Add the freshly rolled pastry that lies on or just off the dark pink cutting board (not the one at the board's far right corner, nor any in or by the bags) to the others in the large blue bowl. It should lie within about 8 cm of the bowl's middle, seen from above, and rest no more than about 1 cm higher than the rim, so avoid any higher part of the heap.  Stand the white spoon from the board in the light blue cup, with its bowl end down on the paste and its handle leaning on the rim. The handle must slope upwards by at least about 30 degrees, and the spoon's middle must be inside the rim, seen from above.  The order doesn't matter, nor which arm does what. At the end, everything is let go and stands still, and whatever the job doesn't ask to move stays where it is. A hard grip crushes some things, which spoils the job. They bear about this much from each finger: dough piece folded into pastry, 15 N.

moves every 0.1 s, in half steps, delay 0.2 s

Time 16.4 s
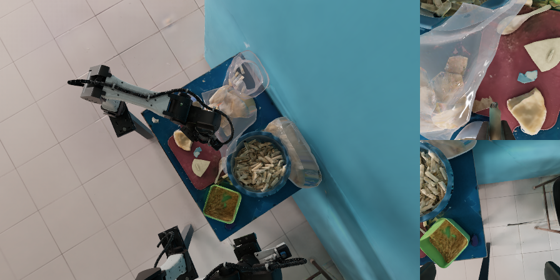C583 R538766198542588521541502409094 L499803288528594482431507428010

L580510462501472503500
L559516469501478503500
L554522471503476503500
L558526470503476503500
L579526461501474503500
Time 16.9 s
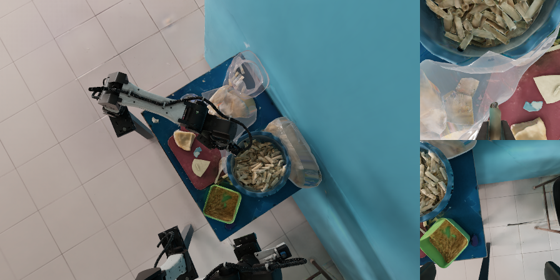C583 R538766198542588521541502409094 L510802284530594484440506420010

L559530469503478503500
L554542471502478505500
L554550469502476505500
L572554461501474503500
L552554470503478503500
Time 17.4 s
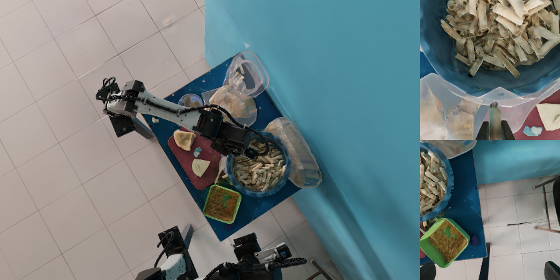C583 R538766198542588521541502409094 L524802279533593486450505414010

L540572474505478504500
L534580477503476503500
L544584474502476501500
L544580474503478499500
L538572478501482496500
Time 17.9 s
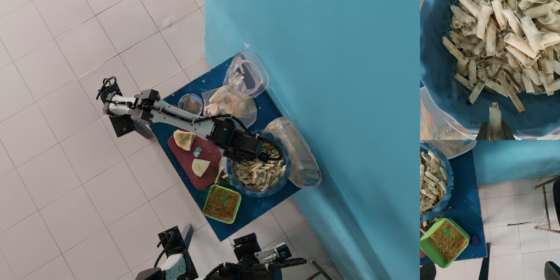C583 R538766198542588521541502409094 L532810275532594490460504408010

L531562480501484492500
L527556480501486492500
L519562484502488494500
L514566486503490497500
L511568487503490499500
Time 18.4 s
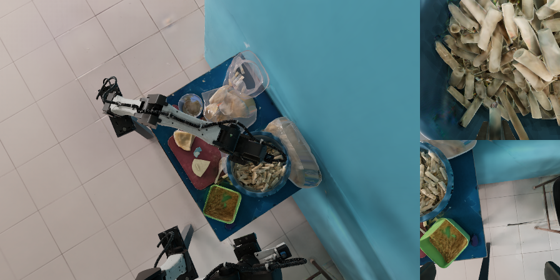C583 R538766198542588521541502409094 L536816274535593492467504406010

L511562487503492499500
L509562486504494500500
L507566488504494500500
L504568489506496500500
L502564488506496502500
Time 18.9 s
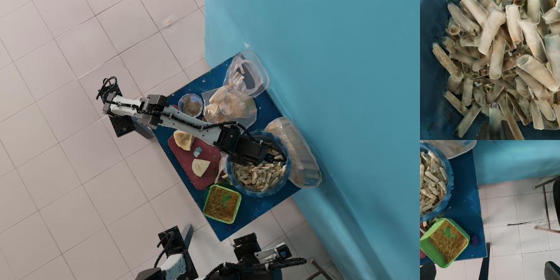C583 R538766198542588521541502409094 L537819274536593492469504405010

L505554487504496500500
L507550488
L505550487504496500500
L504550489504496501500
L502546490
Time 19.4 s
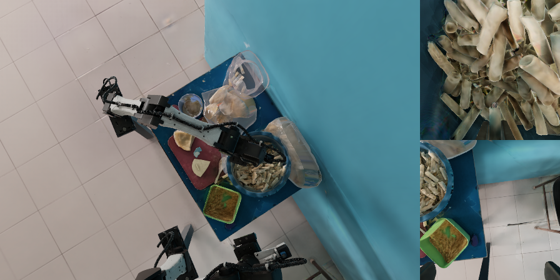C583 R538766198542588521541502409094 L537821273536593492470504405010

L501534496
L502514501
L503502503
L501502503
hold
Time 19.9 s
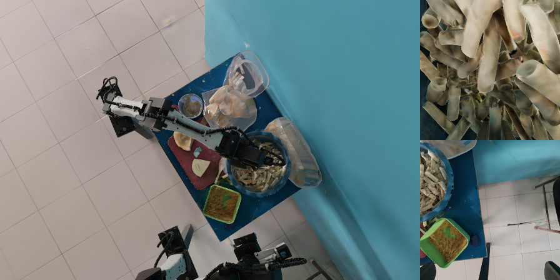C583 R538766198542588521541502409094 L537827272536593494471505404010

hold
L499502502502500501510
L499502502502500501510
L499502502502500501506
hold
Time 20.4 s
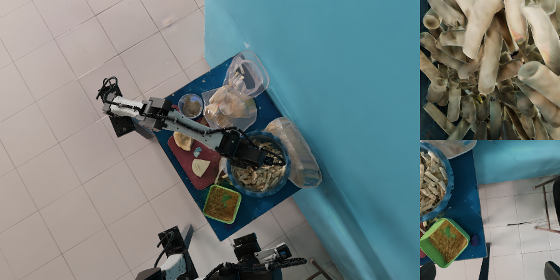C583 R538766198542588521541502409094 L537827272536593495471506404020

L498494499
L498494499
L498486499498494499500
L496480500496490499500
L490460498491476497500
L484442498487464495500
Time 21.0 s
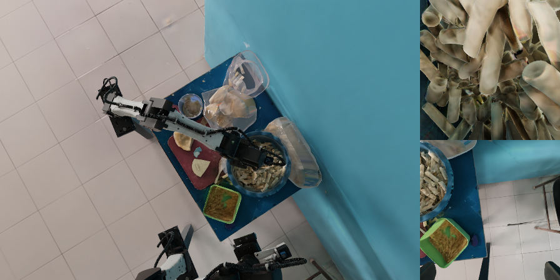C583 R538766198542588521541502409094 L537828272536593495473506404020

L474426497485456494500
L465410496484452492500
L457396495483450489500
L453392495481448489500
L448400496481446489500
